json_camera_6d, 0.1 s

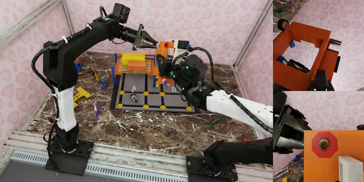R 104 -142 695, -44 -68 59, 85 -11 52, 31. L 79 -198 718, 95 30 9, 31 -95 -5, 17. Camera 746, 0 -67 -74
{"right": {"position": [0.104, -0.142, 0.695], "rotation": [0.286, -0.728, -0.623, 0.849, -0.108, 0.517], "gripper": 0.031}, "left": {"position": [0.079, -0.198, 0.718], "rotation": [-0.074, -0.078, 0.994, 0.311, -0.949, -0.052], "gripper": 0.017}}

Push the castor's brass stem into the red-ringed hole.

{"right": {"position": [0.104, -0.142, 0.695], "rotation": [0.286, -0.728, -0.623, 0.849, -0.108, 0.517], "gripper": 0.000}, "left": {"position": [0.074, -0.201, 0.715], "rotation": [-0.059, -0.077, 0.995, 0.316, -0.947, -0.055], "gripper": 0.000}}
